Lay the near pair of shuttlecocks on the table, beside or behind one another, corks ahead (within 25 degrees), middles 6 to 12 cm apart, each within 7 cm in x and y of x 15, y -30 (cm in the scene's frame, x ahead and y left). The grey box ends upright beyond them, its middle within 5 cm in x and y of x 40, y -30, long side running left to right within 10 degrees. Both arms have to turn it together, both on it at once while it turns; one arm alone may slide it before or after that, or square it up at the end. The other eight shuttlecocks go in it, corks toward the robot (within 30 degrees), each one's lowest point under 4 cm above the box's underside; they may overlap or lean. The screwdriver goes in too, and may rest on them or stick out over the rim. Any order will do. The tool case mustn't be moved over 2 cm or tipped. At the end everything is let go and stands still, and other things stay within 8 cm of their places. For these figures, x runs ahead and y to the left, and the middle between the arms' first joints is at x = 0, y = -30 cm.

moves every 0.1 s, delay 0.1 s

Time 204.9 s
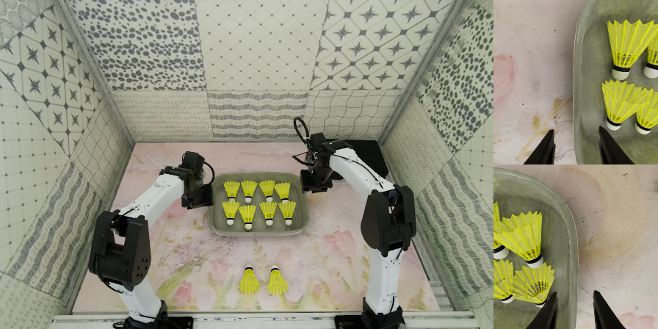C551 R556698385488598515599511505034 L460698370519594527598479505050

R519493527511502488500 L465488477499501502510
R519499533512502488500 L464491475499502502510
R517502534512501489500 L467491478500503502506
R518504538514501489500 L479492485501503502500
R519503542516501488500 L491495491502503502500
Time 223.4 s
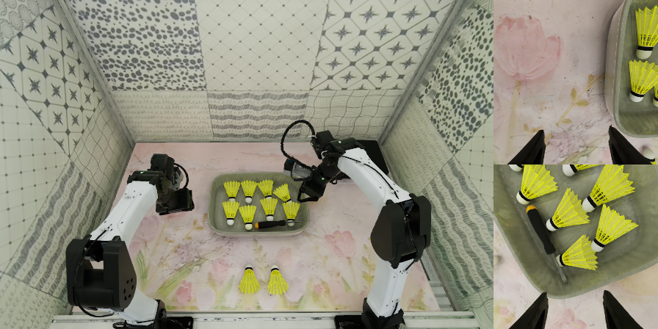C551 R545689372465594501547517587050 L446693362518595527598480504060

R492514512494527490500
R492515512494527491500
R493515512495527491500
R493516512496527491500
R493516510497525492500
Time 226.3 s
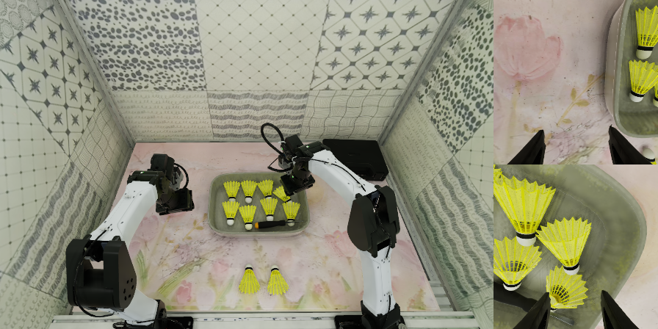C551 R541700382493599514591501542048 L446693362518595527598480504060

R499499498
R499499498
R499499498
R499499498
R499499498
R499499498
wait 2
R499514499498499503500
R498529500497497506500
R499535499496497506500
R497538503498497506500
R496538508500498506500
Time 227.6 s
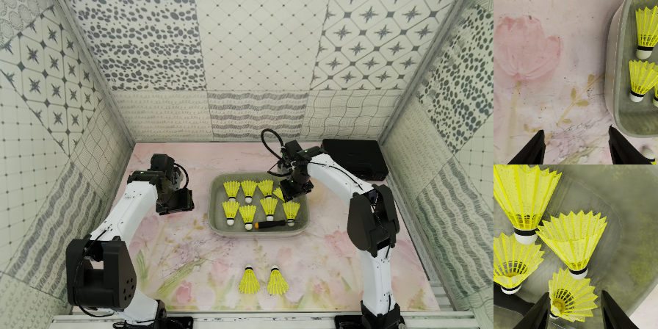C551 R540708380488599509590507543048 L446693362518595527598480504060

R496533509501498504500
R497528508501498503500
R499521507
R500517506
R501513504501499501469
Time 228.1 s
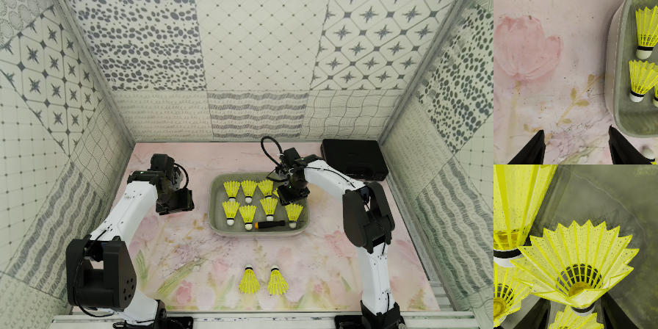C551 R538717382485598509589510544048 L446693362518595527598480504060

R502510503500499500469
R504509501500499500484
R506509500499499498491
R506509500499499498491
R506509500499499498491
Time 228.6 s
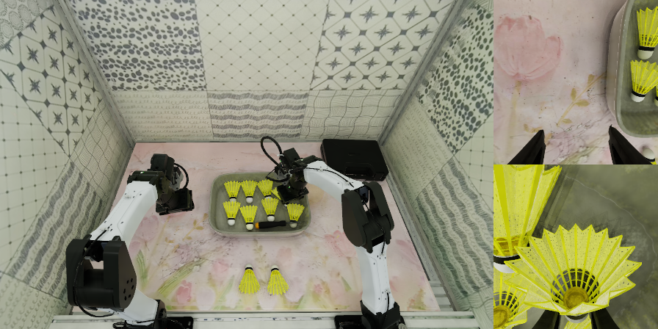C551 R537717382483598510589511544027 L446693362518595527598480504060

R506505502499507497490
R506500505499515495490
R505498507498523493490
R505495509499527492490
R505497510500529492490
R504499509500530492490
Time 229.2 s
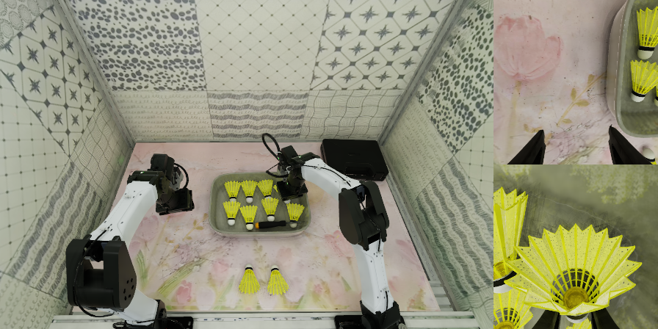C551 R538716386490599512597507523027 L446693362518595527598480504060

R505504506500523494490
R506508503500515495490
R508508500500508496517
R508508500500505496517
R508507500500503496512
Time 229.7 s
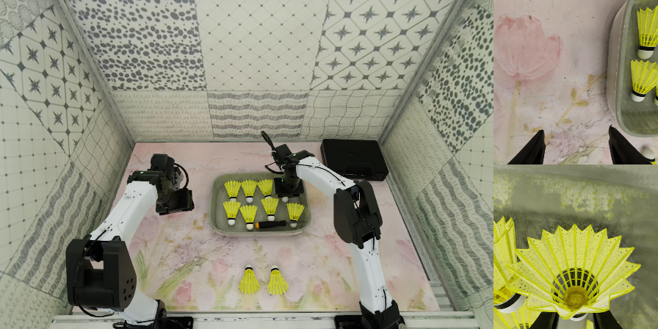C551 R537717387495599513600505506042 L446693362518595527598480504060

R507506499500503496500
R506505499500502497500
R506505499500502497500
R506487496499501497500
R506468494499501497500
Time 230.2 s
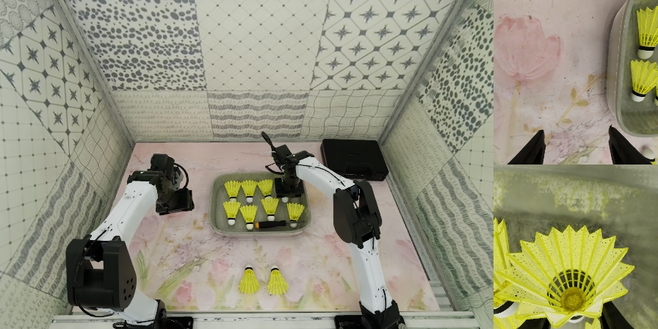C551 R537717387496599513600504505043 L446693362518595527598480504060

R506445492500501497500
R507428491
R524426484501502498508
R540428477501501498508
R545444476500501497514
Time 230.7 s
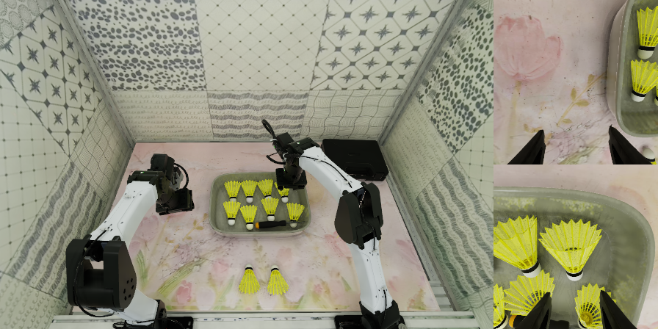C551 R539698385496599513600504504050 L446693362518595527598480504060

R543460482500501498510
R533478486499499497505
R524488487499498497500
R518488490
R516484492
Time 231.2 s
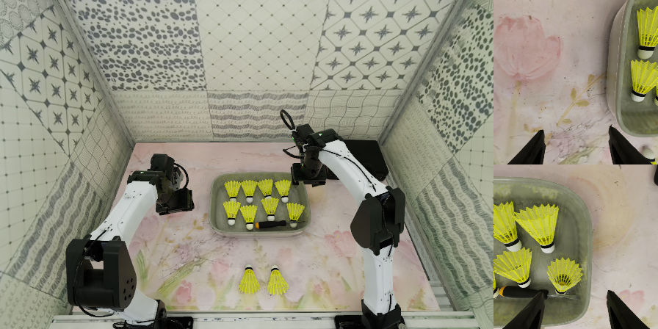C551 R551690381498599510600502502059 L446693362518595527598480504060

R515480495503499500500
R515481495503499500500
R514483495
R514483494
R511484494
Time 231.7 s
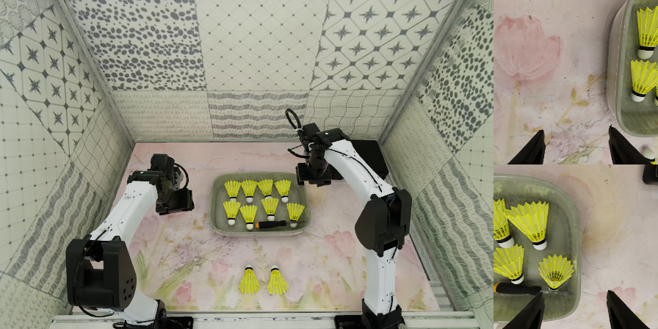C551 R555688380498599511600501503059 L446693362518595527598480504060

R508486494
R506487495
R506488495
R505488495
R505488495
R505487496
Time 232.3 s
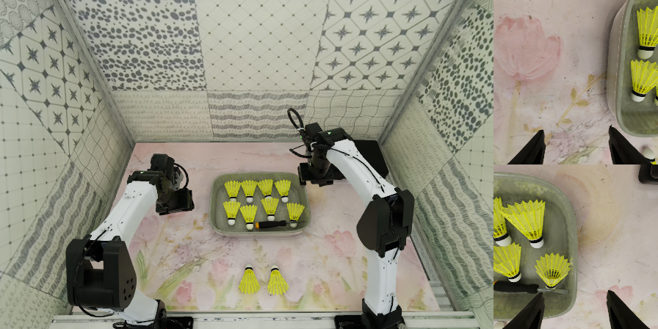C551 R556688380498599511600501503059 L446693362518595527598480504060

R505486496503500500500
R505487496
R505486496
R505486496
R505487496
R505487496
R505487496
R505487497503499501500
R505487497503499501500
R504488498
R503491498
R503493499
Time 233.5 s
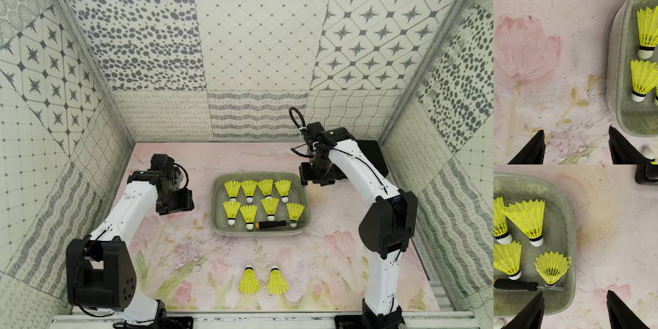C551 R556686379498599512600501504059 L446693362518595527598480504060

R503494499
R502495499
R502495499
R502495499
R502495499
R502495499
R502495500
R501496500
R501497500
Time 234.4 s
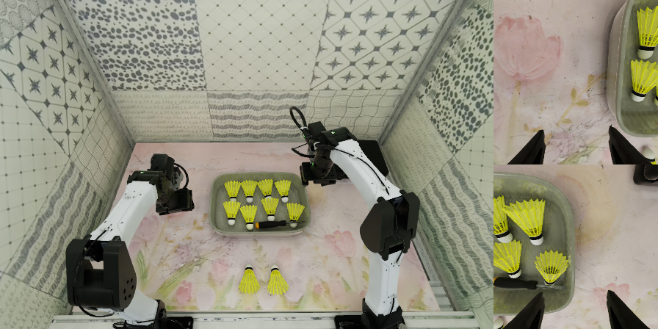C551 R557685379498599513600502504059 L446693362518595527598480504060

R501497500
R501497500
R501497500
R501497500
R501497500
R501497500
R501497500
R501497500
R501497500
R501497500
R501497500
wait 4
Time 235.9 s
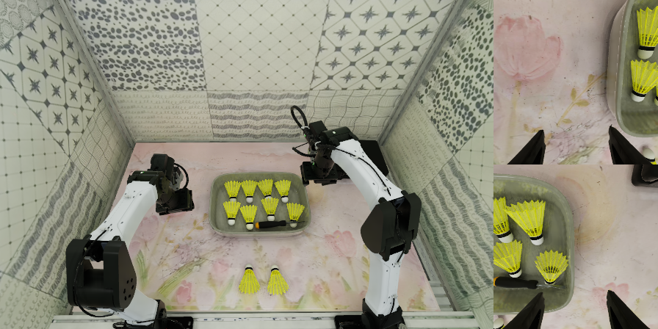C551 R557684379498599513600502504059 L446693362518595527598480504060

hold
hold
hold
hold
hold
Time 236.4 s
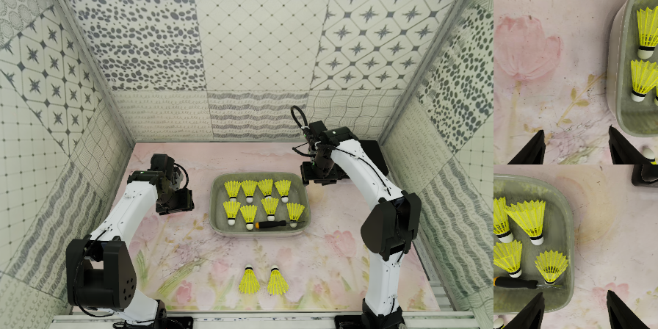C551 R557684379498599513600502504059 L446693362518595527598480504060

hold
hold
hold
hold
hold
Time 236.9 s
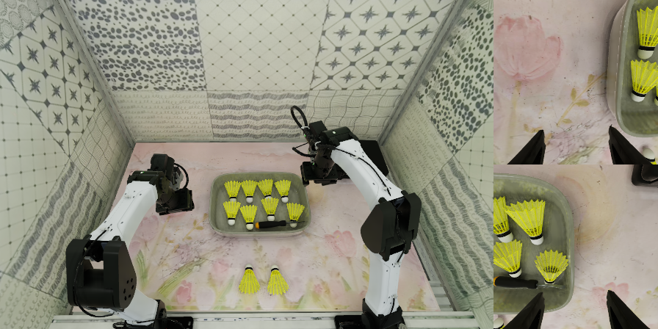C551 R557684379498599513600502504059 L446693362518595527598480504060

done
